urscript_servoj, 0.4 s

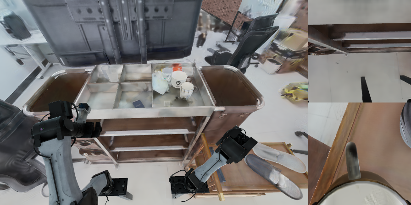R joints -57 114 48 8 7 12, 207 -589 78, 19 -52 -83, -95 -32 -1, 80. L joints 21 63 91 -91 10 19, 197 271 426, 48 -1 -88, -2 -100 0, 93. Camera -107 -41 958, 66 0 -75, -2 -100 -2
servoj([-0.9966, 1.9810, 0.8381, 0.1457, 0.1306, 0.2038]) # right
rq_move(40) # right
servoj([0.3594, 1.0970, 1.5850, -1.5846, 0.1815, 0.3326]) # left
rq_move(3) # left

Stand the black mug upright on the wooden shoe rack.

servoj([-1.0004, 2.0574, 0.8222, 0.2181, 0.1478, 0.2202]) # right
rq_move(116) # right
rq_move(1) # left
